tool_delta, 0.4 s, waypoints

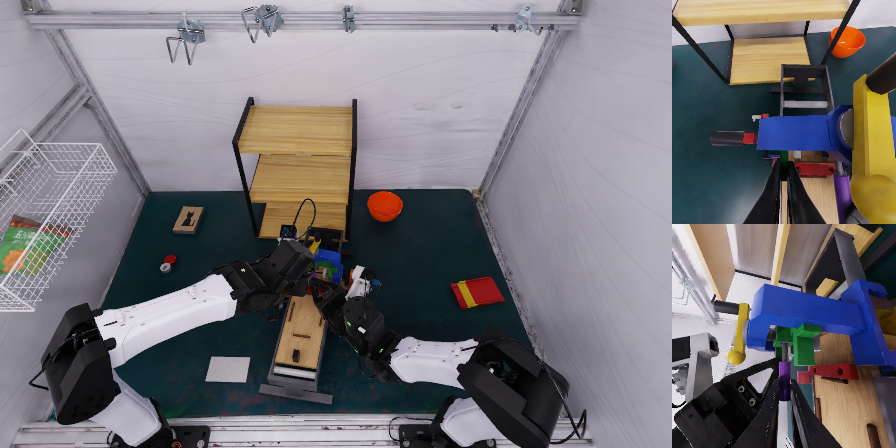R -47 703 427, -59 15 79, 24 97 -1, 13. L -103 703 464, 11 70 71, 99 -1 -15, 8. Camera 873, 0 75 66, 100 0 0

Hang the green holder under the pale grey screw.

R510499511500502500487 L500500500500500500492
